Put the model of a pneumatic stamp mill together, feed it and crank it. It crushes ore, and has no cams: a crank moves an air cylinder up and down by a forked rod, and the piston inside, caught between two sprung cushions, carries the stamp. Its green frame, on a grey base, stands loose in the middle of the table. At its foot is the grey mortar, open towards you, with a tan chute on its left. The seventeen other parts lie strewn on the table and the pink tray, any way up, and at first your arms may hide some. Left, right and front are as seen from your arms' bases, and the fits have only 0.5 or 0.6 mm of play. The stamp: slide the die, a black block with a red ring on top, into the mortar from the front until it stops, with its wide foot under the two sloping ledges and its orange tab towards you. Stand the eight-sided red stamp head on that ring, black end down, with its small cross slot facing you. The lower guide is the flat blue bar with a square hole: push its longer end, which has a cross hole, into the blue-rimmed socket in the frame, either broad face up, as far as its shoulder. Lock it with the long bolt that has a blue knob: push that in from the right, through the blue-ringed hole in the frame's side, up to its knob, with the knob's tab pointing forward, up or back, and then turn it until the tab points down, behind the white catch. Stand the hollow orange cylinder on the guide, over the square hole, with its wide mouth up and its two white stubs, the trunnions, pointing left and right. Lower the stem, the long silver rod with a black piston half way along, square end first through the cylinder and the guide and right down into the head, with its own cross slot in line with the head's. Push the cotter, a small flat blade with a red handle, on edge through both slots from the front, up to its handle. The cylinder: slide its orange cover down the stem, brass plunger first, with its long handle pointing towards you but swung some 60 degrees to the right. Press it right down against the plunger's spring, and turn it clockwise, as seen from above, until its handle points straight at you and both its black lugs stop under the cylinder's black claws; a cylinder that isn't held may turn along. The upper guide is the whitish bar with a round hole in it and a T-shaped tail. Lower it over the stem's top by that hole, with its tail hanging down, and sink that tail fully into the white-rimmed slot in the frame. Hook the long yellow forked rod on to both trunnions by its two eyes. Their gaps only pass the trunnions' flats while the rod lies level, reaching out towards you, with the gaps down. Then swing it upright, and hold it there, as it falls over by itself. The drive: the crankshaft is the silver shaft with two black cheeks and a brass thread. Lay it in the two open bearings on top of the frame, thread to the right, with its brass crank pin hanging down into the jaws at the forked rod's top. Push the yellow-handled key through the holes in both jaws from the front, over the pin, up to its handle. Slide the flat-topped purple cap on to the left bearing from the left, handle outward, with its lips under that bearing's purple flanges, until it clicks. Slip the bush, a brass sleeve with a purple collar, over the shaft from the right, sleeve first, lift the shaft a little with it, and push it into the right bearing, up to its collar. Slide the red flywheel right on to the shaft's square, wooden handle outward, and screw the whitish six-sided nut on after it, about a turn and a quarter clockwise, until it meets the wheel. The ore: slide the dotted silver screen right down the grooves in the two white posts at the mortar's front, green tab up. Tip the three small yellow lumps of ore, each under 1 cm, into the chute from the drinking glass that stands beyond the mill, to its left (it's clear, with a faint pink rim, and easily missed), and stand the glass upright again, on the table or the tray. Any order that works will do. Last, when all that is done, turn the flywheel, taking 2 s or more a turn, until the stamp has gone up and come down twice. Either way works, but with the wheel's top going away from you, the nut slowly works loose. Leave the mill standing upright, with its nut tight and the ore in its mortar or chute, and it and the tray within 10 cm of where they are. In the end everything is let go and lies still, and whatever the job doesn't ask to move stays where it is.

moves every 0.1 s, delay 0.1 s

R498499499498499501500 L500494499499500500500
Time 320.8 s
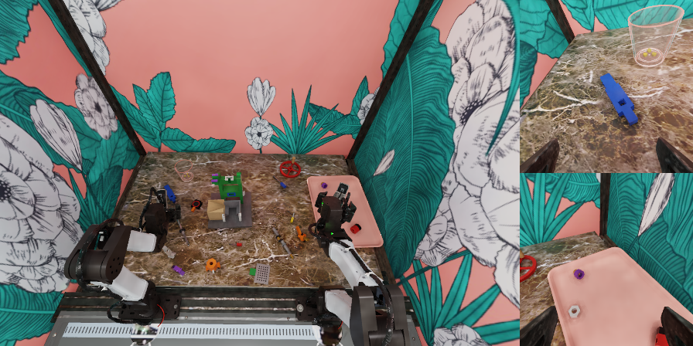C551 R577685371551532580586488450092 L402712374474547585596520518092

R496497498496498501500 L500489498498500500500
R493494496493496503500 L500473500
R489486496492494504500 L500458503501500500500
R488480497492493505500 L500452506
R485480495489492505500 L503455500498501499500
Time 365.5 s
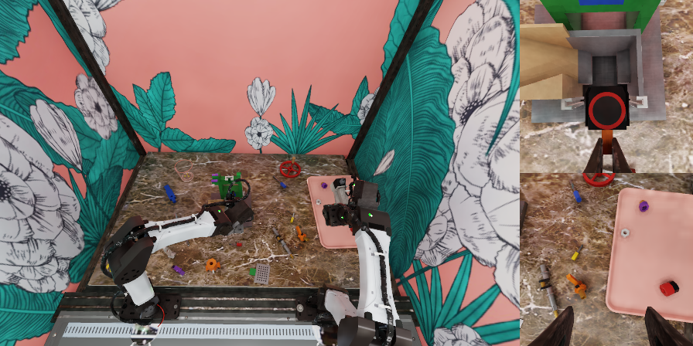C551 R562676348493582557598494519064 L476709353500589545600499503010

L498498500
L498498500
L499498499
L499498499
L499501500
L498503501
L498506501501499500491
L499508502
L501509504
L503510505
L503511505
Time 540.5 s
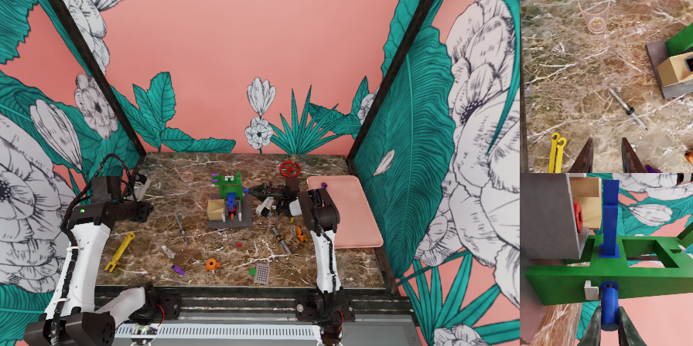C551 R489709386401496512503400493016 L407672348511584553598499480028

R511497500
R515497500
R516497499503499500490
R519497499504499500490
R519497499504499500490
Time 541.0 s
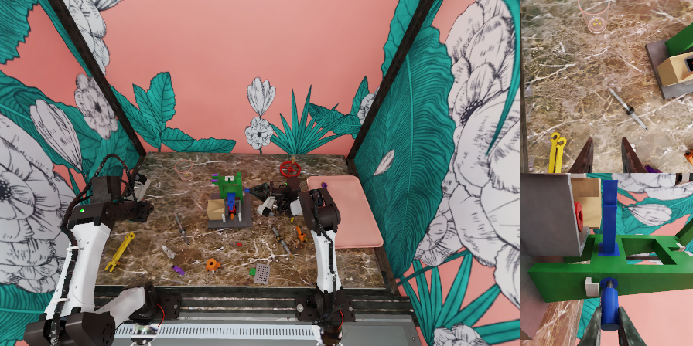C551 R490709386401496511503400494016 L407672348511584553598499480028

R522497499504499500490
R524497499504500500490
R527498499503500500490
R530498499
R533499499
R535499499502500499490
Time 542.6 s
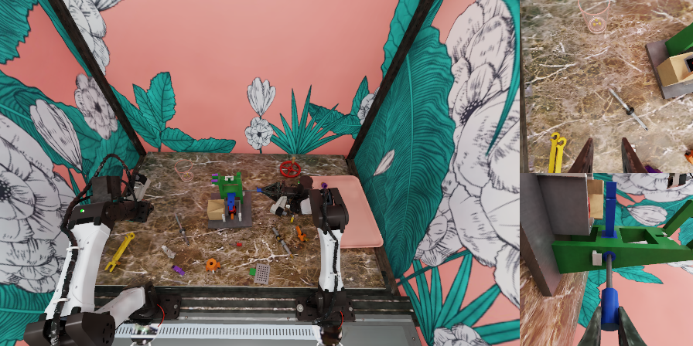C551 R503710387401496510503400491016 L407672348511584553598499480028

R518500498
R515499498
R511498497
R507496497
R506495497
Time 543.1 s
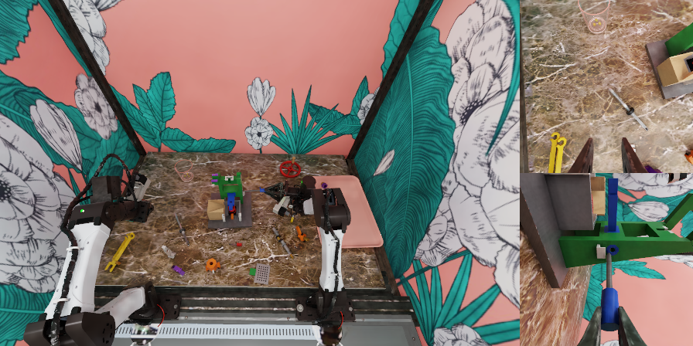C551 R506711388401497512502400494016 L407672348511584553598499480028

R506495497
R506495497
R506494497
R506494497
R505494497
R505493498
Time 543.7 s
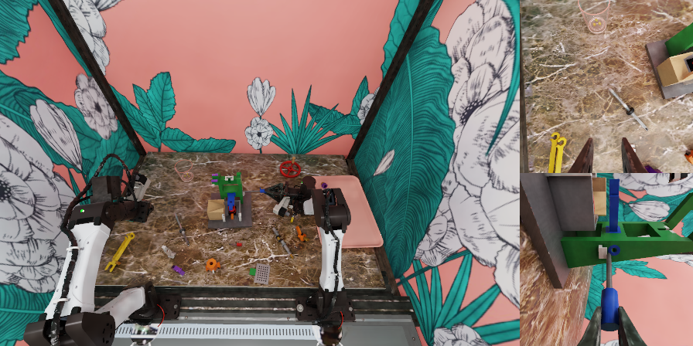C551 R507711387401497512502400495016 L407672348511584553598499480028

R505492498
R505493498
R505493498
R503492498
R502492498
R501492498502499500490
R499492498
R499492498
R499492499
R499492499
R499492499
R499492499
R499492499
R499492499
R499492499
R499493499
R499494499
R499497499
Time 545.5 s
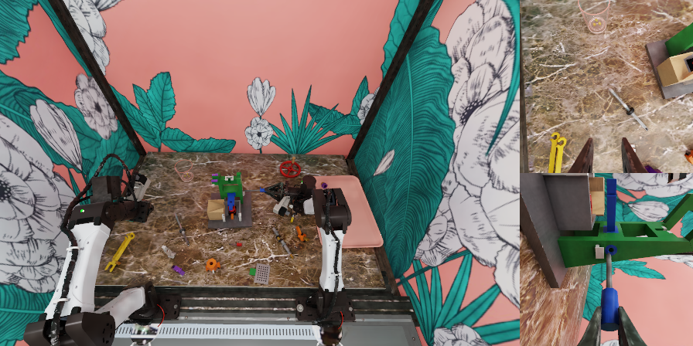C551 R507710387401497512502400494016 L407672348511584553598499480028

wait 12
R500500500501499500490
R499500499
R498500499501498500490
R497499499
R498499500
hold
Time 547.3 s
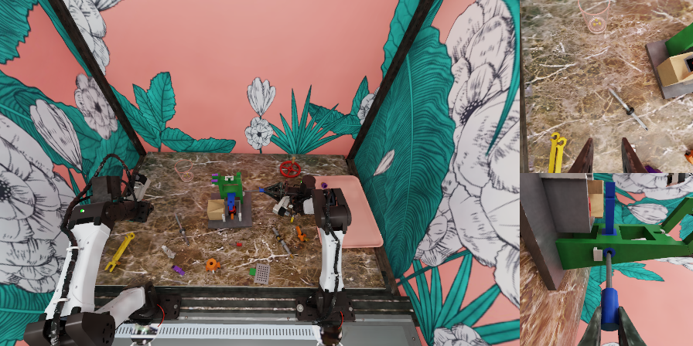C551 R506709387401497510502400493016 L407672348511584553598499480028

hold
hold
hold
hold
hold
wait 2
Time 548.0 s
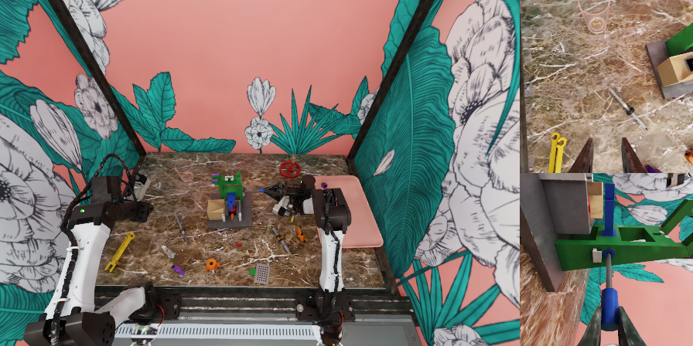C551 R506709387400497510502400493015 L407672348511584553598499480028

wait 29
R499501500
R497501499
R496502499
R494502499499501501490
R493502499
R492502498
R494502499
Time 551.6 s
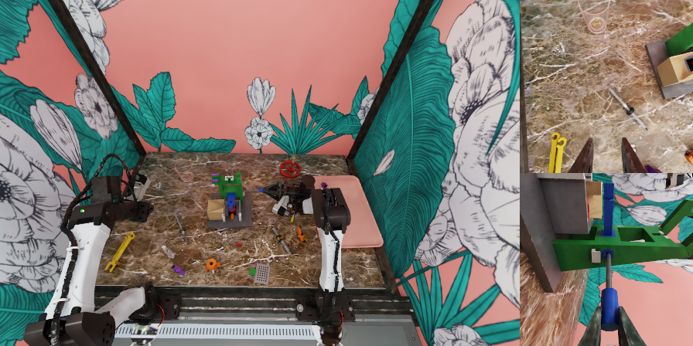C551 R505709387400497509503400492016 L407672348511584553598499480028

R495501499
R496501499
R496501499
R496502498
R496502498
R496502498
R496502498
R496502498
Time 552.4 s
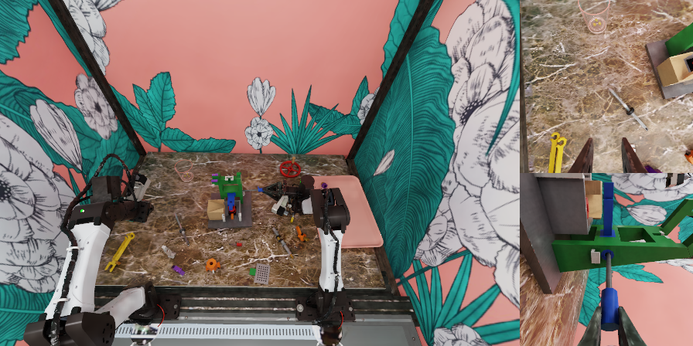C551 R504709387401496510503400492016 L407672348511584553598499480028

R497501499
R498501499
hold
hold
hold
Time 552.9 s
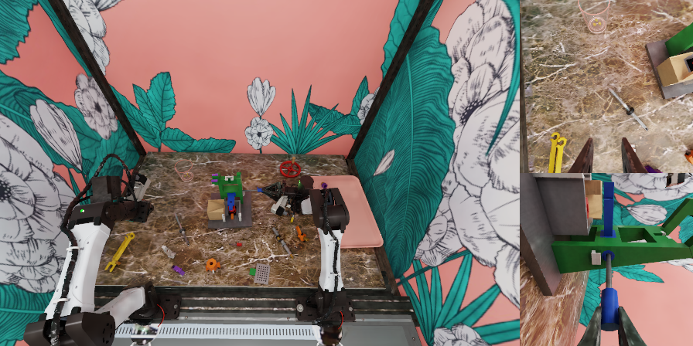C551 R504709387401496510503400493016 L407672348511584553598499480028

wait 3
R497500500
R494499501
R491499501
R490500500500498500490
R491500500
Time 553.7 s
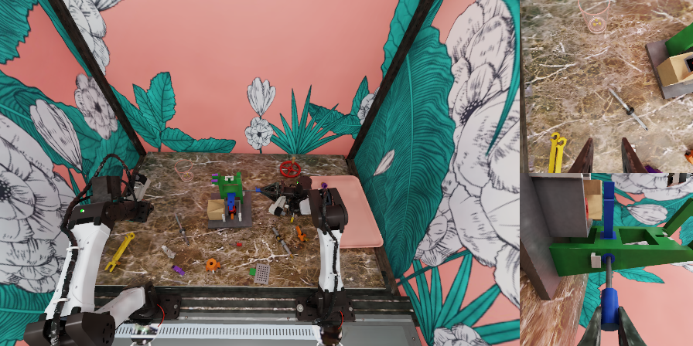C551 R501709387401496510503400493016 L407672348511584553598499480028

R491500501
R491500501
R490499502500498500490
R493499502
R493499502
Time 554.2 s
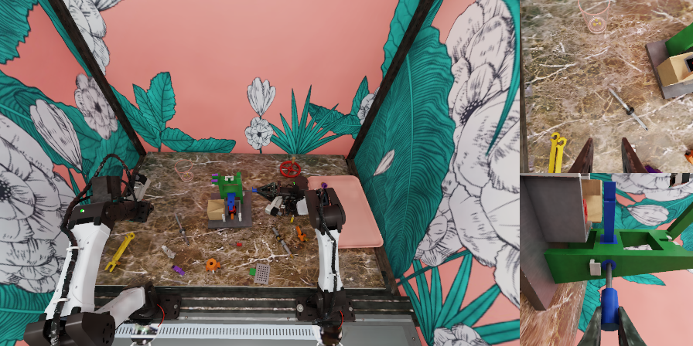C551 R498709387401496510503400493016 L407672348511584553598499480028

R493500502499497499490
R494499502
R494500502
R492500502
R492500502
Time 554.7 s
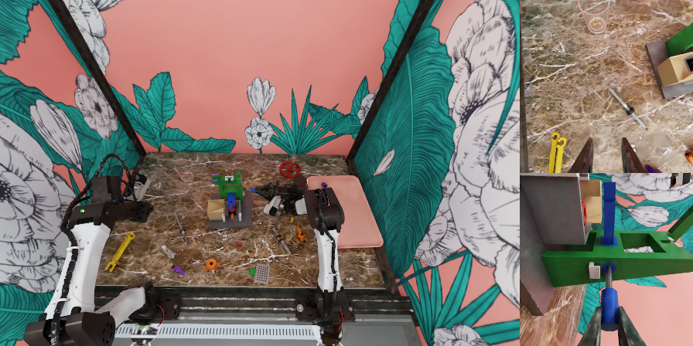C551 R496709387400496509503400493015 L407672348511584553598499480028

R492500501
R492500501
R492500501
R492500501
R492500501
R492499501
R492500501
R492500501
R492500501
R492500501
R492500501
R492500501
R492500501
R492499501
R492500501
R492500501
R492500501
R497497500501499500490
R502495499502500501490
R506493498
R509491496503499501490
R512494498502498500490
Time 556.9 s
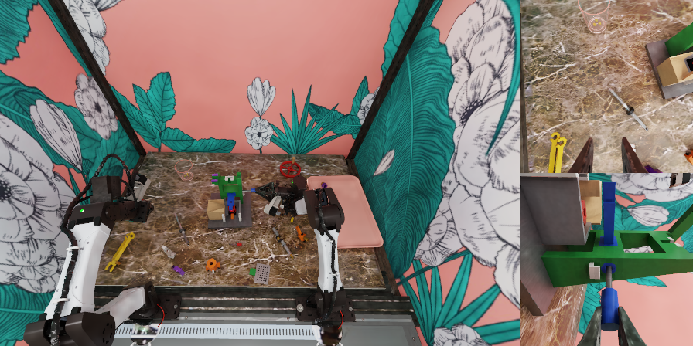C551 R496709387401496510503400494015 L407672348511584553598499480028

R514497500501498499490
R515497500
R517497501
R519499502
R520500502499497499490
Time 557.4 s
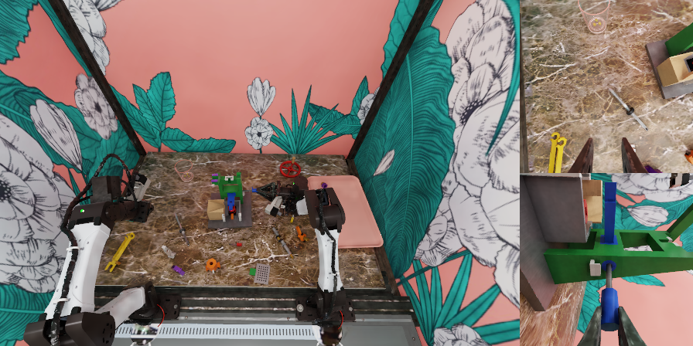C551 R498709387401496510503400492015 L407672348511584553598499480028

R520500502498497499490
R519500501498497499490
R516500501498498500490
R516500501
R516500501
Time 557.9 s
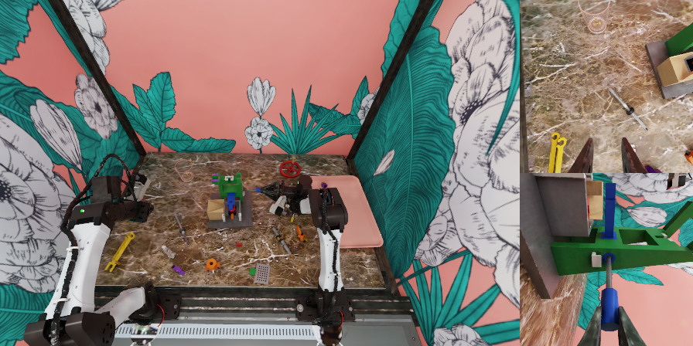C551 R503709387400496508503400492015 L407672348511584553598499480028

R515500501
R514500501499498499490
R514500501
R512500502
R510498502
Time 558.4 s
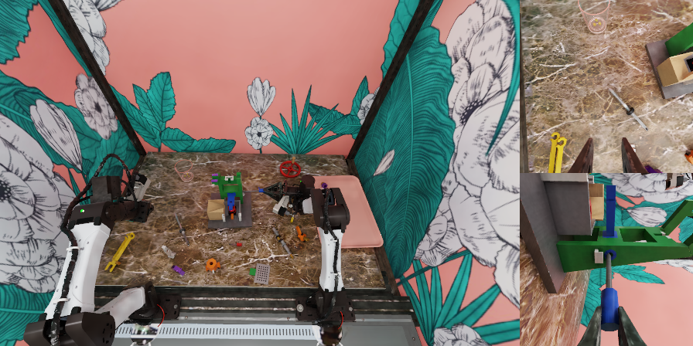C551 R506710387400497508503400494015 L407672348511584553598499480028

R508496502
R508495502
R508495503
R508495503
R508495503
R508495503
R508495503
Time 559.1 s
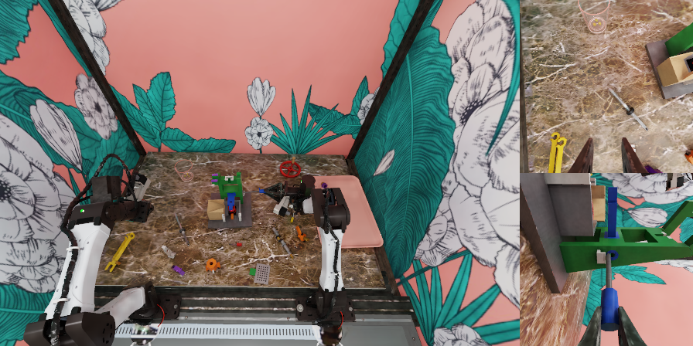C551 R506711387400497507503400495015 L407672348511584553598499480028

R507494503
R504494502
R501494501
R500494500
R500494501
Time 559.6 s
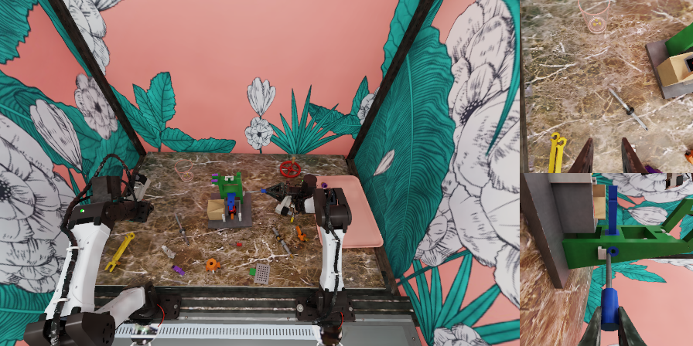C551 R508711387400497507502400495015 L407672348511584553598499480028

R500494501
R500494501
R500494501
R500494501
R500494501
R500495500
R500495500
R500496500
R500496500
R500496500
R500496500
R500496500
R500496500
R500498500
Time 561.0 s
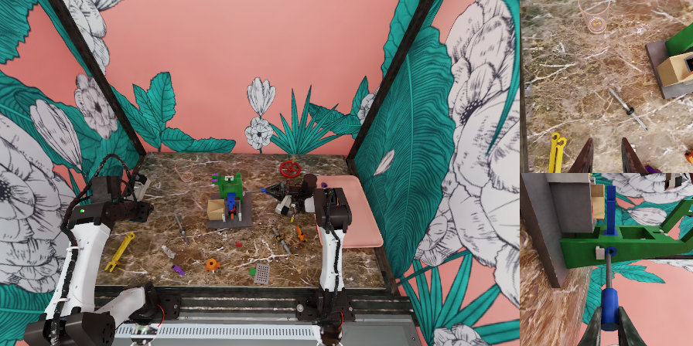C551 R508710387400497507502400494015 L407672348511584553598499480028

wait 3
R498500500
R497500500
R495500500500501501490
R494500500500502501490
R494500500500503501490
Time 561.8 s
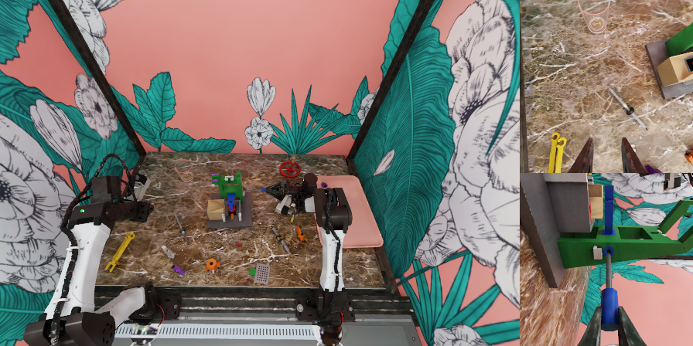C551 R508709387400497507503400493015 L407672348511584553598499480028

R493503500500503500490
R493505499
R493506498
R494505497
R495506497
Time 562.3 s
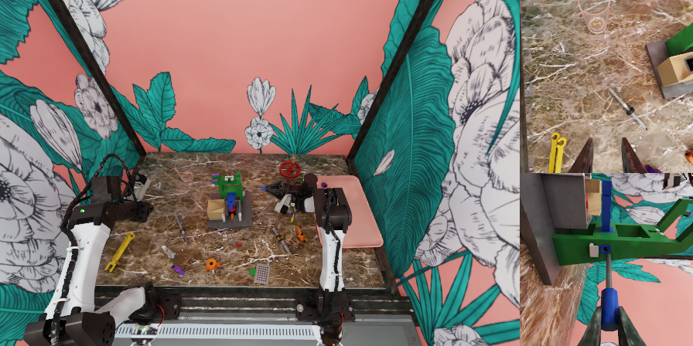C551 R508708388400496508503400491015 L407672348511584553598499480028

R495506497
R495506497
R495506497
R495506497497501500490
R495505497
R497503498
R498502499
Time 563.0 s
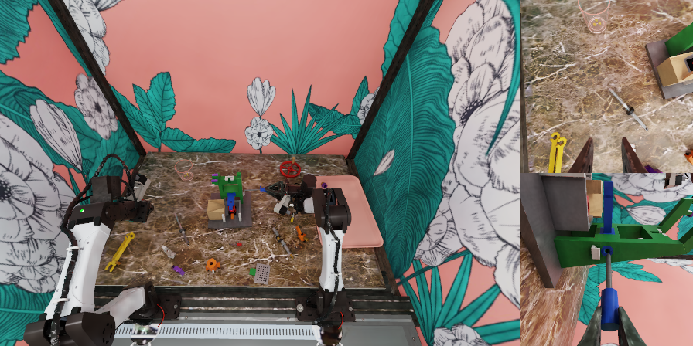C551 R507709388400496509503400492015 L407672348511584553598499480028

R499502499
R499502499
R499502499
R499502499
R499502498
R499502499
R499502499
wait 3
R499501499
hold
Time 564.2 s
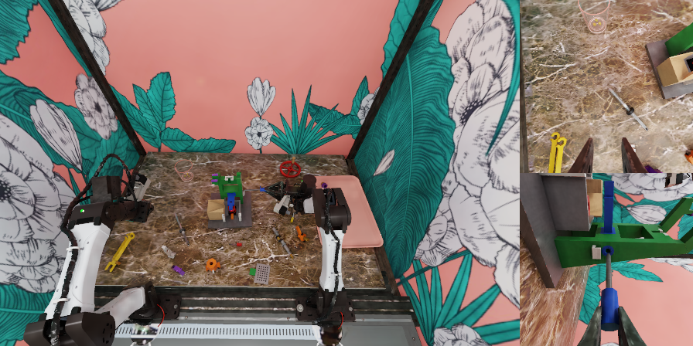C551 R507709388400497509503400492015 L407672348511584553598499480028

hold
hold
hold
hold
hold
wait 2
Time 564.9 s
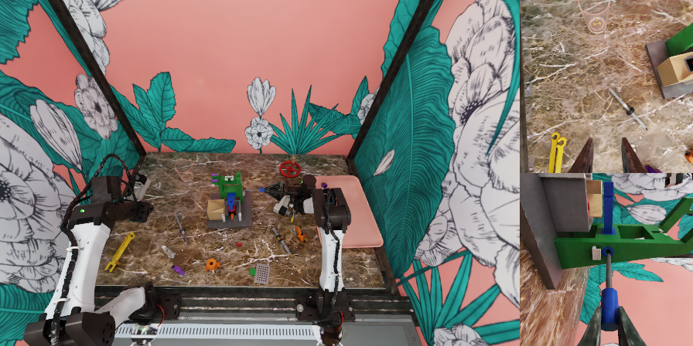C551 R506709387400497509503400493015 L407672348511584553598499480028

hold
R498501500
R496501499
R494501499
R493501499
R494501500
R495501500500501501490
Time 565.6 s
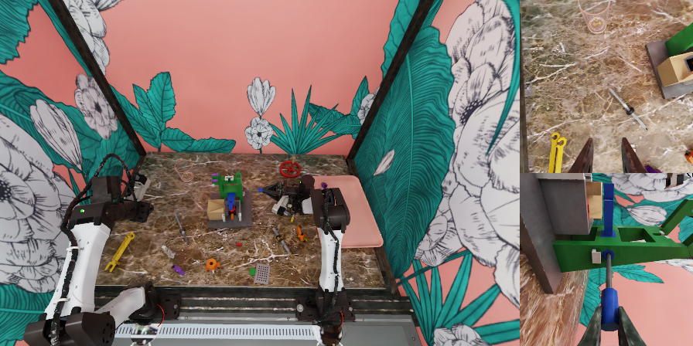C551 R504709387400497509503400493015 L407672348511584553598499480028

R497501501
R498501500
R498501501
R498501501
R498501501
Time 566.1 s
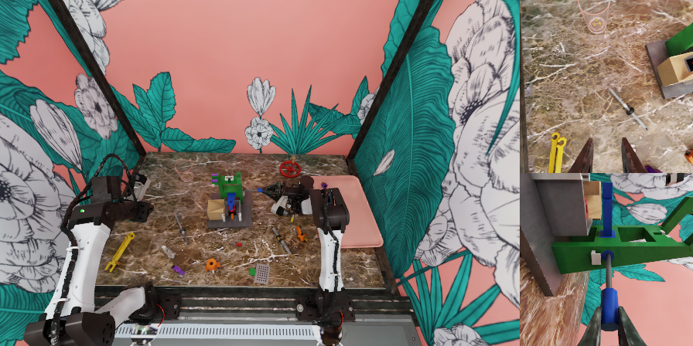C551 R504709387401496510503400495016 L407672348511584553598499480028

R498501501
R498501501
R498500501
R498500501
hold
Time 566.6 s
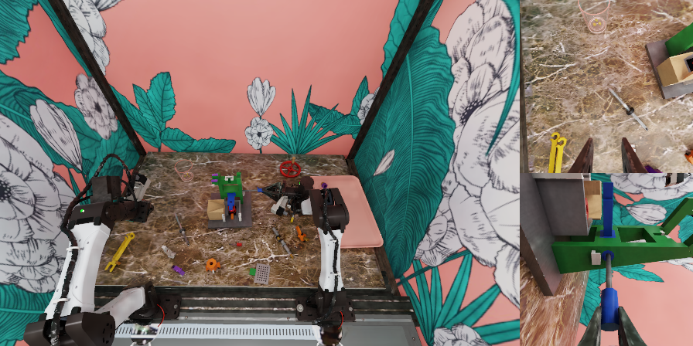C551 R504709387401496510504400494016 L407672348511584553598499480028

R498500501
R498500501
hold
hold
hold
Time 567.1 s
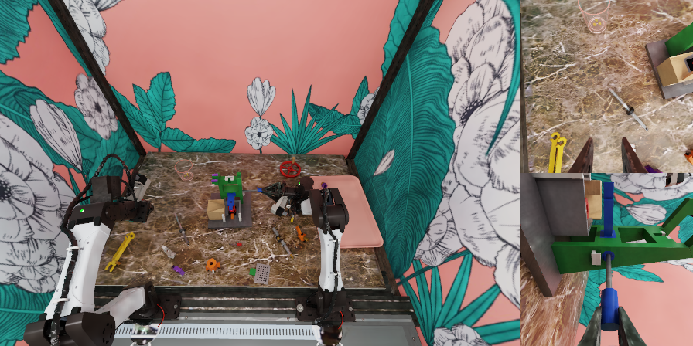C551 R503709387401496510504400493016 L407672348511584553598499480028

hold
R502500501
R502500501
R499500501
R495500500
R492500500
R489499500
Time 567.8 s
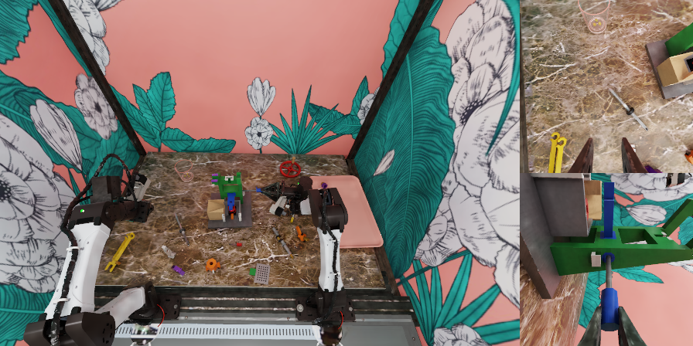C551 R502709387401496510504400493016 L407672348511584553598499480028

R488500500
R489500500
R492500500
R493500500
R493500500
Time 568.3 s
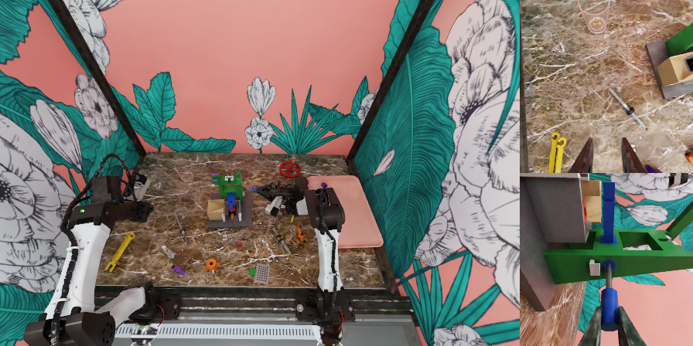C551 R498709387401496510504400493016 L407672348511584553598499480028

R493499500
R493500500
R493500500
R495500500
R497499500
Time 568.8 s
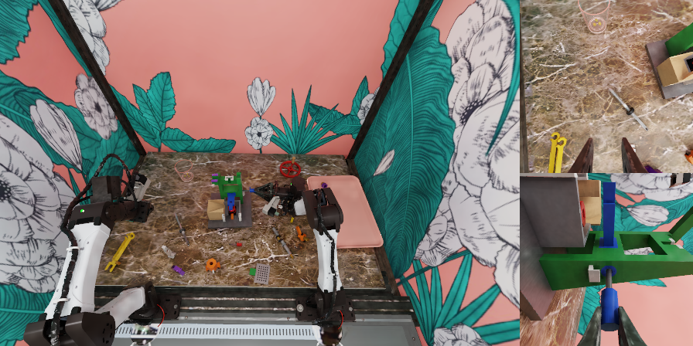C551 R495709386401496510504400494016 L407672348511584553598499480028

hold
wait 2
R498500500
R495500500
R492500500
R490500499
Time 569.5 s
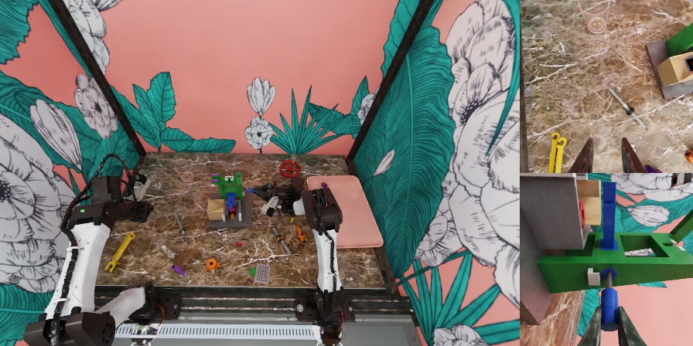C551 R493709386401496510504400493016 L407672348511584553598499480028

R489500499
R489500500
R493500500
R494500500
R494500500
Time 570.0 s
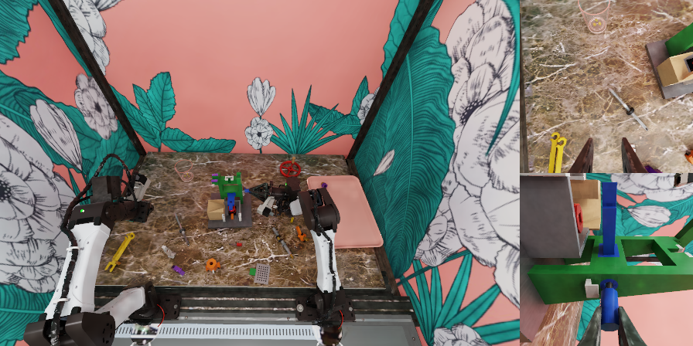C551 R490709386401496510503400494016 L407672348511584553598499480028

R494500500
R493500500
R492500500
R492500500
R492500500
R493500500
R493500500
R493500500
R493500500
R493500500
R493500500
R493500500
R493500500
R493500500
R493500500
R493500500
R492500500
R491500500
R491500500
R491500500
R491500500
R491500500
R491500500
R491500500
R491500500
R491500500
R491500500
R491500500
R491500500
R491500500
R491500500
R490500500
R489499499
R488499499500500499490
R488499499
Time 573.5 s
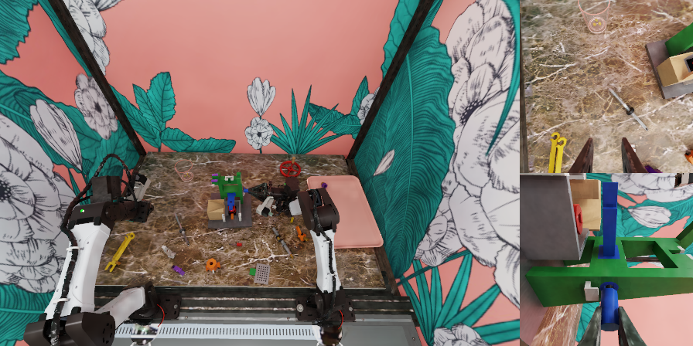C551 R489709386401496510503400493016 L407672348511584553598499480028

R488499499
R488499498
R489499499
R490499499
R494499499
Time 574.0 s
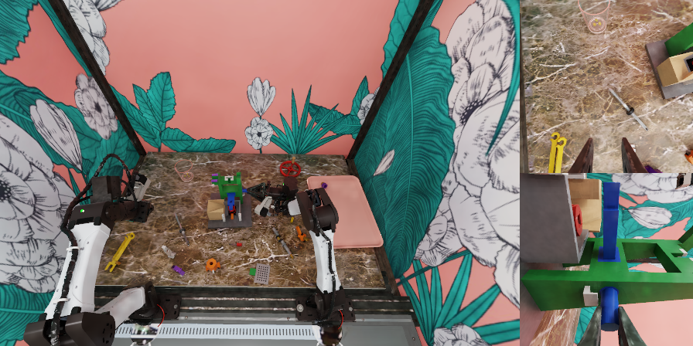C551 R487709386401496510503400492016 L407672348511584553598499480028

R494499499
R494499499
R494499499
R493499498
R494499499
R494499499
R494499499
R494499499
R494499499
R497501499498499499490
R501502500497498499490
R501495499493498499490
R500488499490498499490
R500489499482498499490
R501489499476499498490
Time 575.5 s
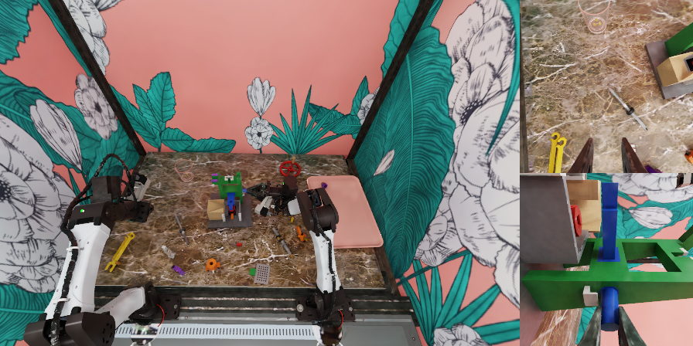C551 R487709386400497509502400496016 L407672348511584553598499480028

R501489499473499498490
R501489499471499498490
R501489499471499499490
R501489499470499499490
R501489499470499499490
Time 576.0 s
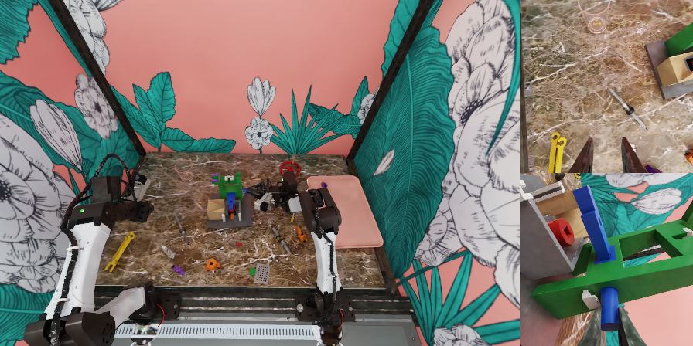C551 R487708385400502509500403526016 L407672348511584553598499480028

R501489499470499499490
R501489499470499498490
R500489499470499498490
R500490499470499498490
R500491499470500498490
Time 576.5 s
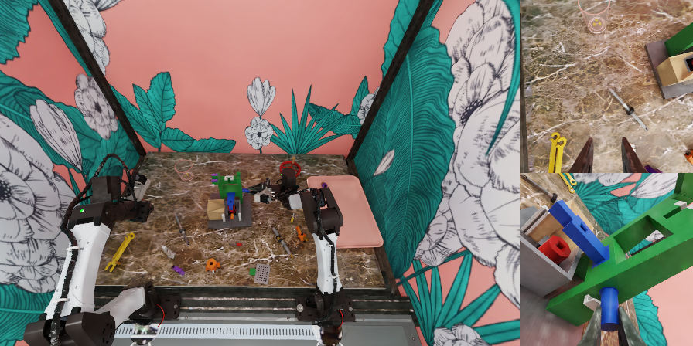C551 R487707384401507507498417556016 L407672348511584553598499480028

R500492498470500498490
R500493498470500498490
R500496498472500498490
R500499498475500498490
R500502498476500498490
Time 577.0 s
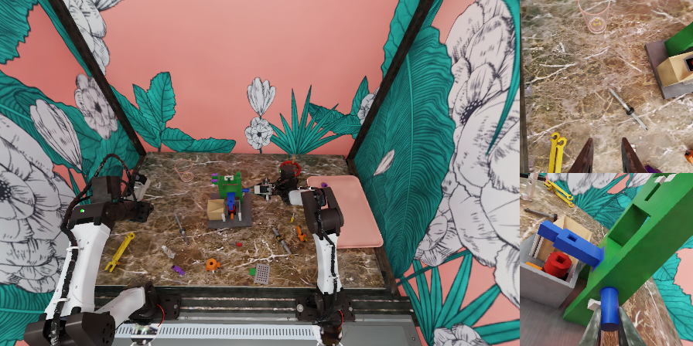C551 R487706383401511503496440580016 L407672348511584553598499480028

R500502498482500498490
R500503498479500498490
R499504498476500498490
R499502498474500498490
R499501499474500498490
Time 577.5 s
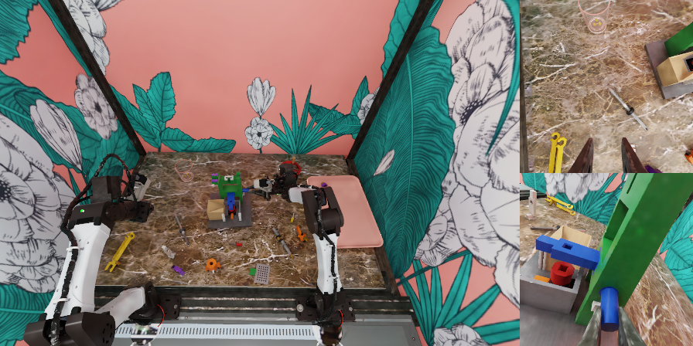C551 R487705383401514501495460591016 L407672348511584553598499480028

R499501498476500498490
R499501498478500499490
R499501498481500499490
R499501498484500499490
R499501499487499500490
